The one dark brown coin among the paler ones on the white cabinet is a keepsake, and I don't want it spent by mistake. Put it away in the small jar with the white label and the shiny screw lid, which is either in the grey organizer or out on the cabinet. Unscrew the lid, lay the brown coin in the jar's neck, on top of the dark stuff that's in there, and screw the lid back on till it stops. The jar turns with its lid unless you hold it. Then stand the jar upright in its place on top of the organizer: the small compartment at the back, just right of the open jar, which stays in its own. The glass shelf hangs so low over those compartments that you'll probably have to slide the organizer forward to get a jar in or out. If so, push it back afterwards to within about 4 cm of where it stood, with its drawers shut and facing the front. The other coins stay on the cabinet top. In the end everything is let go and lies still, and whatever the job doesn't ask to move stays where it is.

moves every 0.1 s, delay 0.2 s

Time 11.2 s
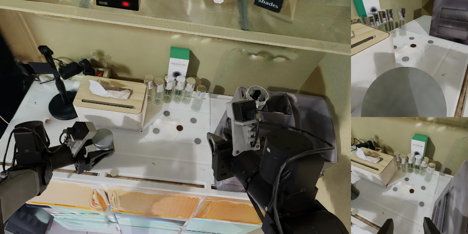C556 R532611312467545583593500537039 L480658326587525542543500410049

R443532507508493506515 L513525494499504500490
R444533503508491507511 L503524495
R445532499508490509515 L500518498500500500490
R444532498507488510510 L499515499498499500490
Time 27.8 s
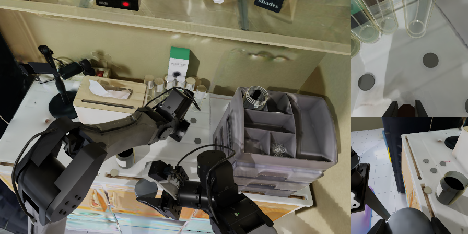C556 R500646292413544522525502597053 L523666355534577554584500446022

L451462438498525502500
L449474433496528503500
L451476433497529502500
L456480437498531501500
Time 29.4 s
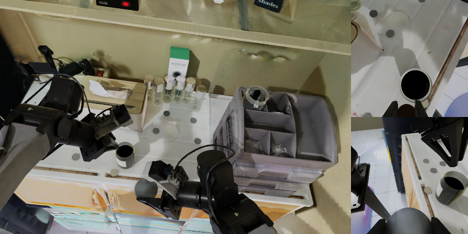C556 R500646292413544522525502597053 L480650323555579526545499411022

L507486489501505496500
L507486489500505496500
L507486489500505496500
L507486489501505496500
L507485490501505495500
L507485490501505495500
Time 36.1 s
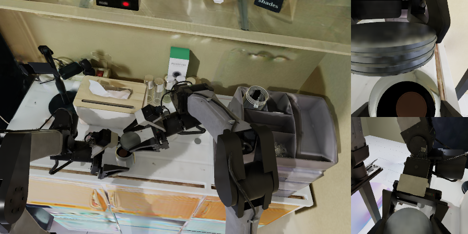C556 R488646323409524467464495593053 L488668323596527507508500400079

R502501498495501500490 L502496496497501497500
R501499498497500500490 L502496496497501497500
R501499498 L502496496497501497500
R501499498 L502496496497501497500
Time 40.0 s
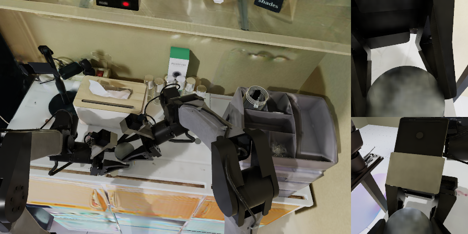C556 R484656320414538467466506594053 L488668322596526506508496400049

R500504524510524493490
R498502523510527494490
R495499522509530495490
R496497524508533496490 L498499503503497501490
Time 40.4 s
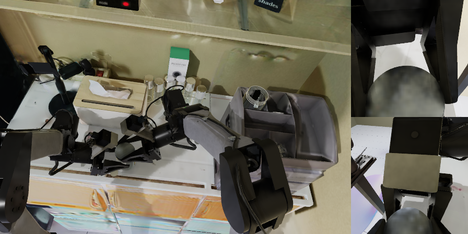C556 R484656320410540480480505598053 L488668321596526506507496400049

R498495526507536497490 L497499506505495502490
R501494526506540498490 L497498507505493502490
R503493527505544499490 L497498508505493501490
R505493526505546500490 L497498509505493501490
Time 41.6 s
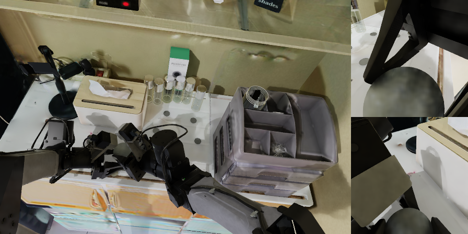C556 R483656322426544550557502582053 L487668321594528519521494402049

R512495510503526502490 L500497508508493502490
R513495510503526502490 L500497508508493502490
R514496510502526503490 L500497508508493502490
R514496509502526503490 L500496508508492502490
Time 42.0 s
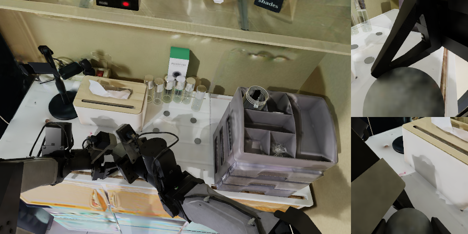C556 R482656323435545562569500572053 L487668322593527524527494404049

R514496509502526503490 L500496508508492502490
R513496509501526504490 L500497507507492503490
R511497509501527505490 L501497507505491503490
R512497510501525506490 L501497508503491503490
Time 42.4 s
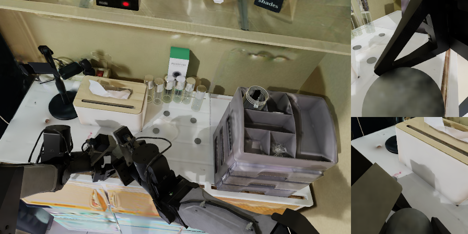C556 R482656322442545568575497566053 L487668321593526528529497404049

R512497512501523506490 L501497510502492502490
R512496513501521506490 L501497511501493502519
R512496513501520505490 L501497511501493502519
R511496513501519505490 L501497511501493502517
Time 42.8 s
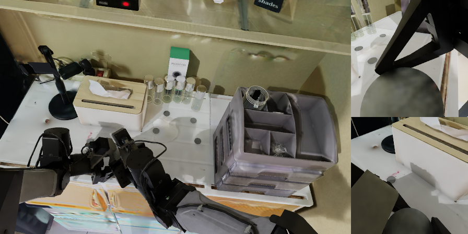C556 R482656321446545571579498561053 L487668321592526530531500405050

R509496508502513503490 L498496510504494501500
R507496505503509502490 L497495510506495501500
R506496504503508501490 L498495509507496502500
R504495504504497501490 L498495509508496502500
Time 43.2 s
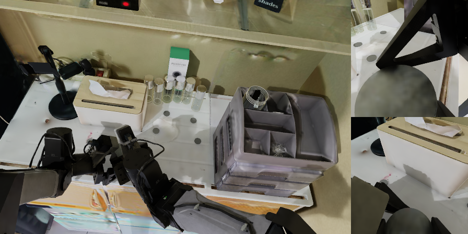C556 R483656323452545576585501553053 L488668321591528531533495406067

R503494503504486501490 L498495509508496502500
R503493502504487501490 L488495497504495501505
R503492499504492501490 L478495485500494501505
R502493495503496500490 L468487481501492501508
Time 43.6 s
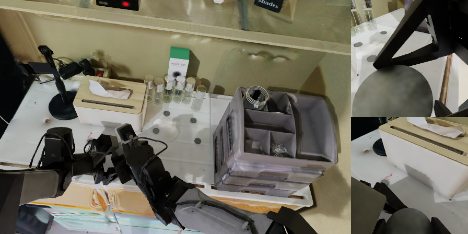C556 R484656325445545571580502560053 L488667321591528532534495406069

R504494494502498499490 L463482482502491502506
R504494495 L470492485500492502506
R505494495 L478501488498493503500
R505494496 L487506494499496502500
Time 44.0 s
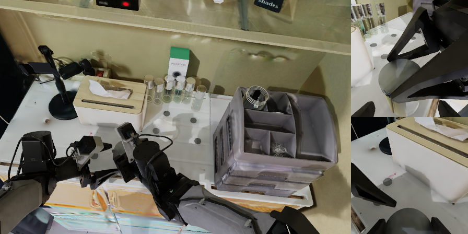C556 R483656324443546568577501564053 L477660317587527542544497410078

R505494497 L492504499501498503500
R505494497 L495502503503499503500
R505494498 L495500504504499503500
R505494497 L495498506505499503500
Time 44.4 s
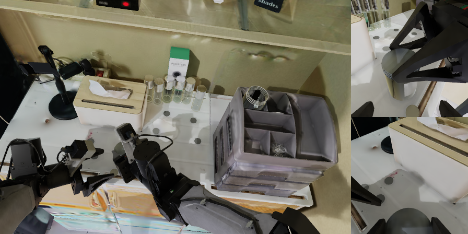C556 R483656324443546568577501564053 L475662314586529542546492412079

R505494497 L495498507506499503500
R505494497502502501490 L495498508506499503500
R505494498502502501490 L494497508506499503500
R505494498502502501490 L494497508506499503500
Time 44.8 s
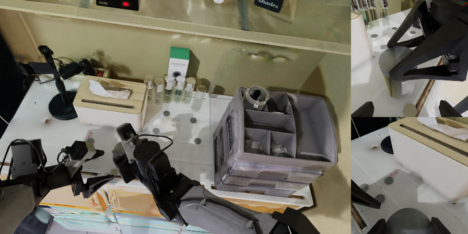C556 R483656324443546568577501564053 L475662313586530542546491412079

R505494497502502501490 L494497508506499503500
R505494497502502501490 L494497508506499503500
R505494498502502501490 L494497508506498503500
R505494498502502501490 L494497508506498503500
R516479499503515502490 L494497509506498503500
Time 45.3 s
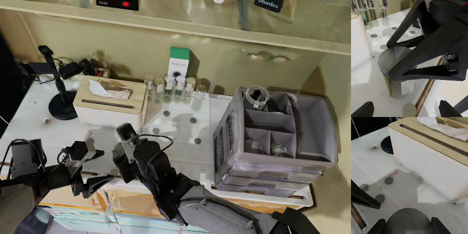C556 R483656324443546568577501564053 L475662313586530541546491411079

R527464501504527503490 L494498508506498503500
R537447500505536502490 L494498508506498502500
R540429502507541502490 L494498509506498503500
R547409507509535505490 L494498509506498503500
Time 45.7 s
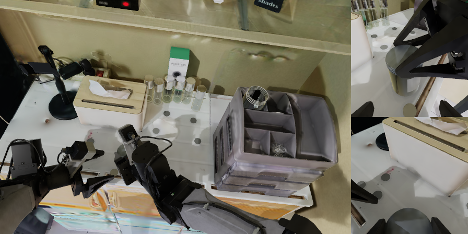C556 R487656321453552572583498555053 L475662313586530541546491411079

R555398508511528507490 L494498509506498503500
R560400503509516507490 L494498508506498503500
R558406499507507506490 L494498509506498503500
R556411497507503505490 L495498508506498503500
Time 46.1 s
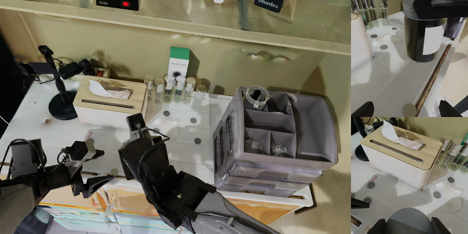C556 R498633321470550581593496536053 L475662313586530542546491411079

R552414493507499505490 L495498508506499502500
R550414491507497504490 L495498508506499503500
R548412489508496504490 L495498508506499503500
R549417491509494504490 L495498508506499502500
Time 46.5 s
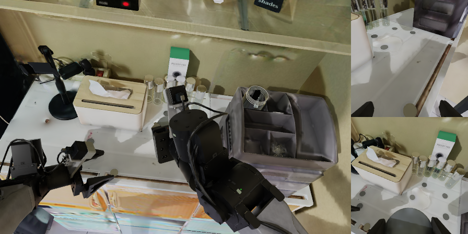C556 R514614321472551582594498533053 L475662313586530542546492412079

R549426493509492504490 L495498508506499502500
R556441495509491502490 L495498508506499502500
R556451497509489501490 L495498508506499503500
R560466500509490500490 L495498508506499503500
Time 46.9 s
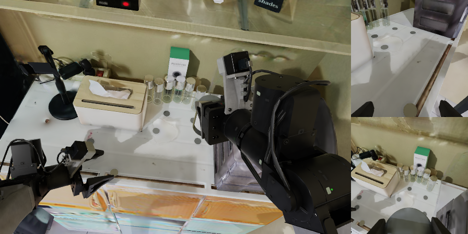C556 R537591321471549582595502532053 L475662313586530542546492412079

R560474501510490499490 L496498507505499502500
R557478506511491498490 L496498507505499502500
R554477512512492496490 L496498507505499502500
R541479519512494495490 L497499506504499502500
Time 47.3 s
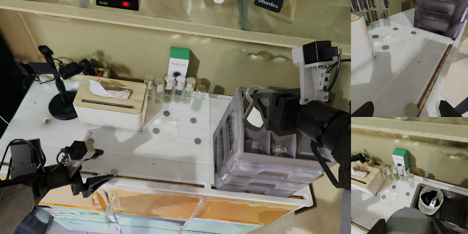C556 R565588323472550582596508528053 L475662314586530542546493412079

R532483523510496494490 L497499506504499502500
R514483515509497493490 L497499506504499502500
R505480508510498492490 L497499506504499502500
R500478501510499492490 L497499506504499502500
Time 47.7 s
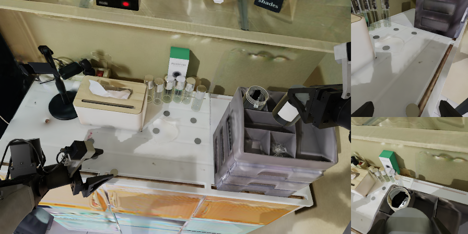C556 R578589329468549581595511530053 L474662314586529543546493412079

R499478500510499492490 L497500505504499502500
R500478500510500493490 L497500505503499502500
R500478500510500493490 L497500505503499502500
R500478500510500493490 L497500505503499502500
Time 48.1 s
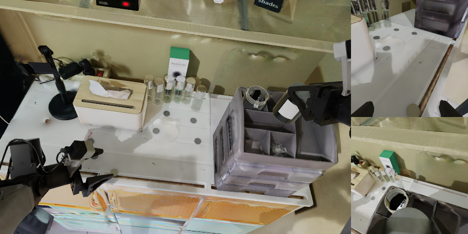C556 R578589329467548581594511532053 L474662314586529543546494412079

R501479500510501493490 L497500505503499502500
R501479500509501492490 L497500505503499502500
R501479500509501492490 L497500505503499502500
R501479500509501492490 L497500505503499502500
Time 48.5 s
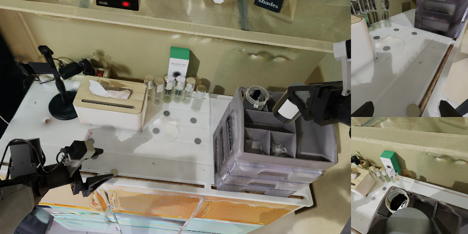C556 R578589329467548581594511532053 L474662314585529543546494412079

R501479501510501492490 L497500504
R502479501510501492490 L498501503
R502479501510501492490 L498501502
R502479501510501492490 L499501502
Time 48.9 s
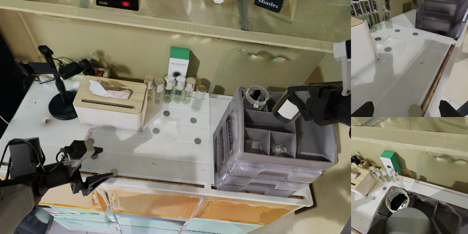C556 R578589329467548581594511532053 L474661315585529544547496412079

R502479501510501492490 L499501502
R502479501510501492490 L499502502
R502479501510501492490 L499502502
R501480500509501493490 L499502501
R501483500507501494490 L499502501
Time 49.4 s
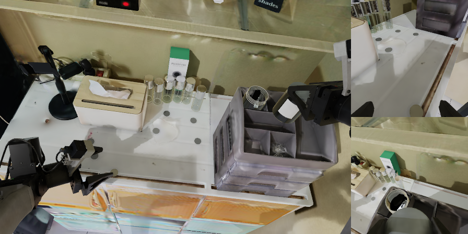C556 R578589329467548582594510532053 L474661315585529544547497412079

R502489501505501496490 L499502501
R503494503503501497490 L499502501
R503496503502501497490 L499502501
R503496503502501498490 L499502501
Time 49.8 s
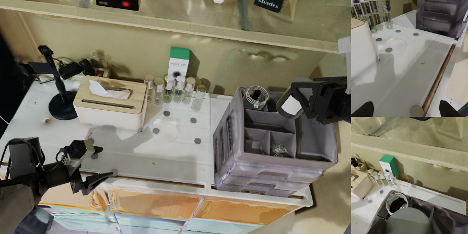C556 R577585329469545584594505532053 L474661315585529544547497412079

R503497503 L499502501
R503496502 L499502501
R503496502 L499502501
R503497502 L499502501
R502497502 L499502501
R502497502
R503497502
R503497502
R502497502
R507495518504503496490
R512494533506505493490
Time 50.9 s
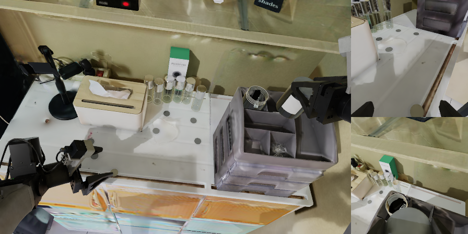C556 R577585329469544584594504532053 L474662315585529544547497412079

R513503542504505495490
R512516546500503498490
R512522535499503500490
R510523522500503500490
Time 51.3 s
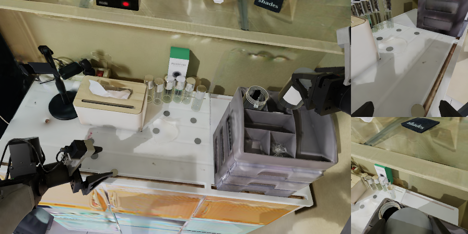C556 R578583336472541587595497532053 L474662316585529544547497412079

R506523513500503499490
R504521509501503499490
R501521506503503498490
R500525505504502498490
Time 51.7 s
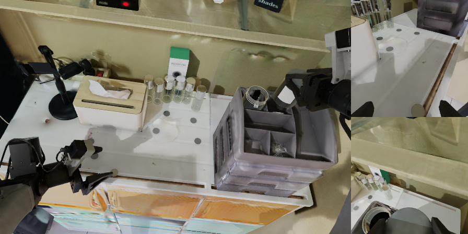C556 R581592341472543586595499531053 L474662316585529544547497412079

R500536505
R501548507496502502490
R503555507491503505490
R505561506487504506490
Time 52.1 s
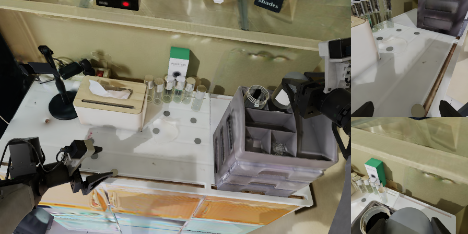C556 R579593340473534590594489533053 L474662316585529544547497412079

R505540506491504504514
R505520507496504501511
R505509507498503500510
R504510507498503501500
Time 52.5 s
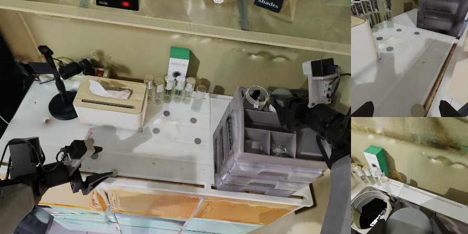C556 R579606339472542586595498532059 L474662316585529544547497412079

R504511506497503501500
R504511506497503501500
R504506491495501503500
R505501476492499504500
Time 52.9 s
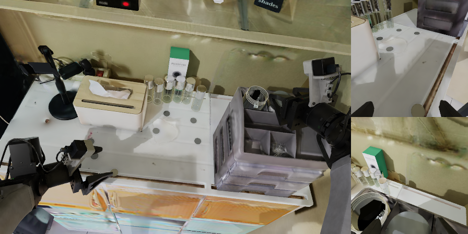C556 R579606340472541587595497532064 L474662316585529544547497412079

R508493471494498504500
R511484473497498503500
R503492482498497503500
R496501490497497503500
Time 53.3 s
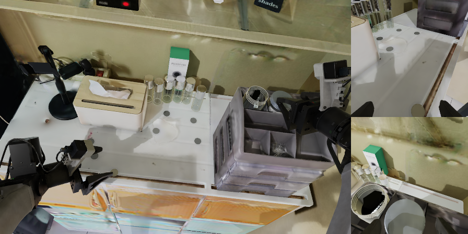C556 R583603334473543586595499530064 L474662316585529544547497412079

R494509496496497504500
R496508498496498503500
R497507499497499503500
R498507499497499503500
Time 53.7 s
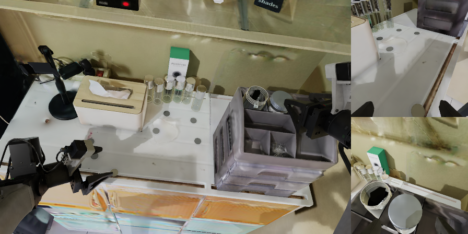C556 R583600331471542586595499532064 L474662316585529544547497412079

R498507500497499502500
R498507500497499502500
R499507500497500502500
R499506500497500502500
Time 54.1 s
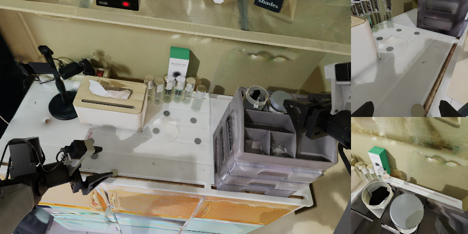C556 R583600331471542586595499532064 L474662316585529544547497412079

R499507500497500502500
R499507500497500502500
R499507500497500502500
R499507500497500502500
R499507500497500502500
R500516485493507505500
R502526470490514507500
R500528445490522507508
R498523429492527505508
R492519424497525505510
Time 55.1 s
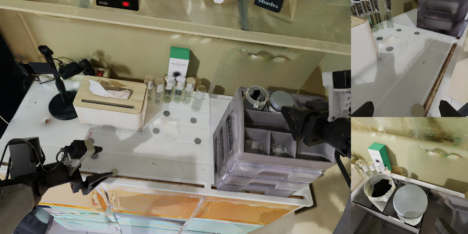C556 R582605323476546586597505524067 L474662316585529544547497412079

R486522426500520507506
R488542441501515515508
R487558457503509521505
R488573476504501526505
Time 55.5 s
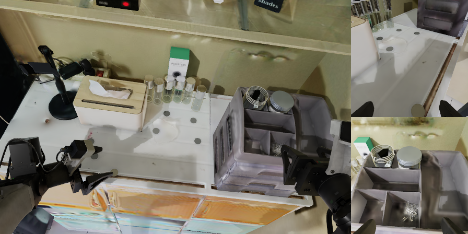C556 R580608298503543590600504495079 L474662316585529544547497412079

R489577489506496527500
R490575496508494524505
R494573498509495521500
R498569499509497519500
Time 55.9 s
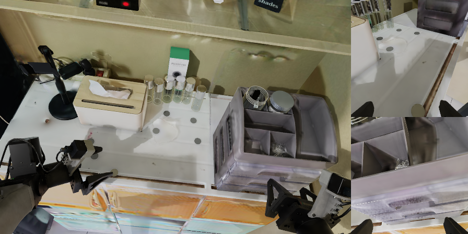C556 R579634291496541591595531490085 L474662316585529544547497412079

R500566502508498516500
R502544511506500512500
R504524519504502509500
R508507525502503503500
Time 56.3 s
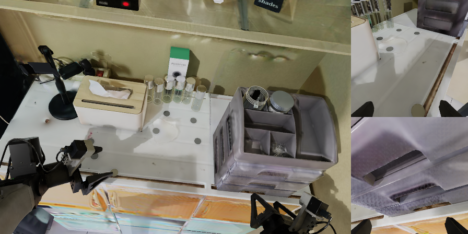C556 R578657291485535593583555493087 L474662316585529544547497412079

R511504527500505501500
R512503528499506502500
R513504529499507501500
R513504529499508501500
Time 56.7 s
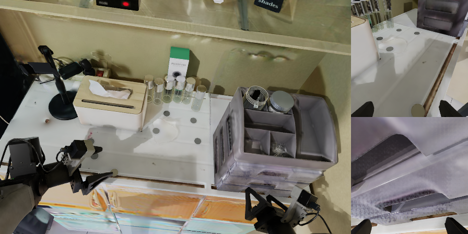C556 R578659299484534593585553496087 L474662316585529544547497412079

R513504529499508501500
R512502530500507499500
R511501531501506498500
R512496534502506497500
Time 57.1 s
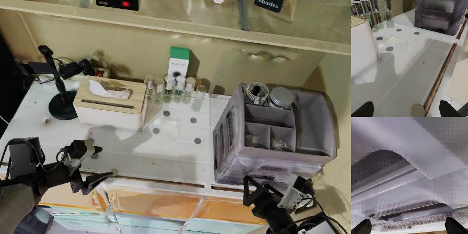C556 R578660307485535592584553494087 L474662316585529544547497412079

R513491536504506496500
R513490537504506495500
R513487538505506495500
R512485539506505494500
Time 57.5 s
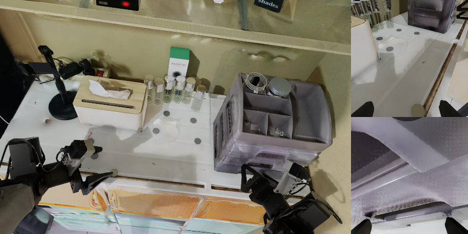C556 R578662316484537591583555492087 L474662316585529544547497412079

R512484539506505494500
R511484540507505494500
R510483540507504495500
R509484539507503495500
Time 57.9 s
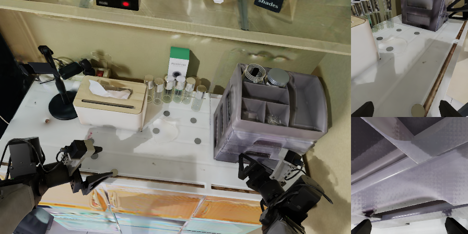C556 R578663325485539591584554491087 L474662316585529544547497412079

R507484537506502496500
R507485528507502496500
R507485520507503496500
R502490493503500499500
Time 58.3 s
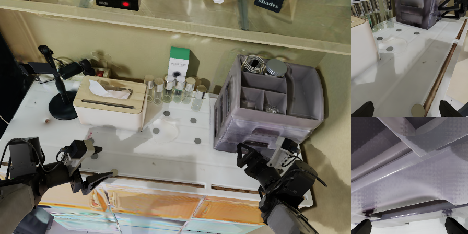C556 R579663333484540590584554491087 L474662316585529544547497412079

R497496471498498502500
R503465475502499499500
R507441485505500496500
R507449508504500497500
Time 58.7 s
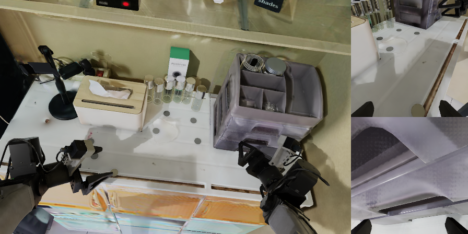C556 R580658328485537592584554491087 L474662316585529544547497412079

R509465523502503498500
R505493525498502501500
R502508525495502502500
R503507518497503501500
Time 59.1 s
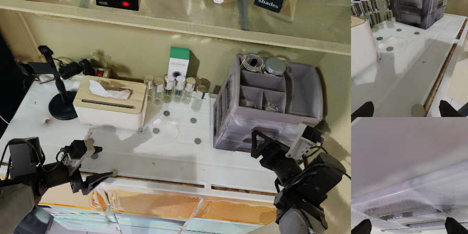C556 R582642332486532594586550496087 L474662316585529544547497412079

R503502513499503500500
R496508489497500501500
R489517468494497503500
R488516448491496496500
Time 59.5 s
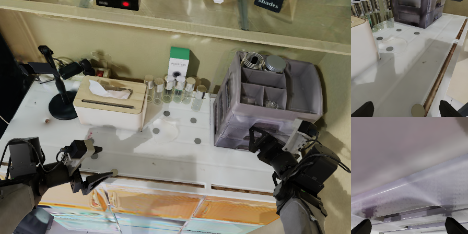C556 R582645335486535593586551493087 L474662316585529544547497412079

R489513436490495488500
R496502445489496476500
R502500455487497468500
R504501465486497468500
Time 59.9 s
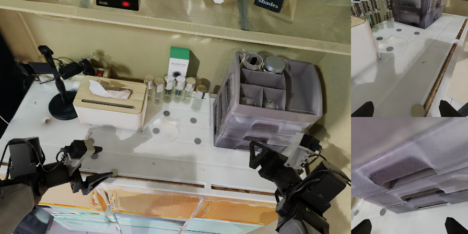C556 R580643319489541591591541492087 L474662316585529544547497412079

R509497471488499467500
R506495479493498474500
R502491486497497480500
R502493493498498487500
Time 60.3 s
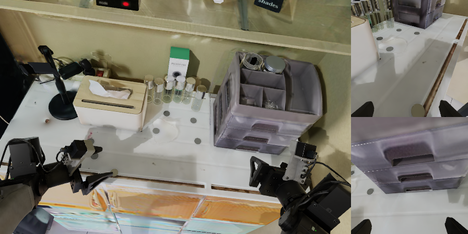C556 R579641310498550587599513494087 L474662316585529544547497412079

R504495497499500492500
R505497499499502495500
R506497499499502496500
R506496499500502496500
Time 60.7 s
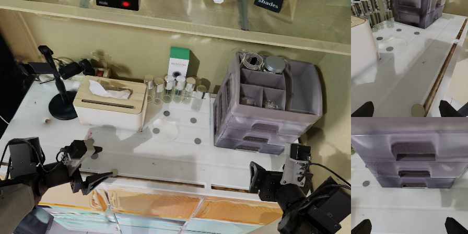C556 R579640308500551586600505497087 L474662316585529544547497412079

R506496500500502496500
R505495500500502496500
R505495500501502497500
R506495500501502497500
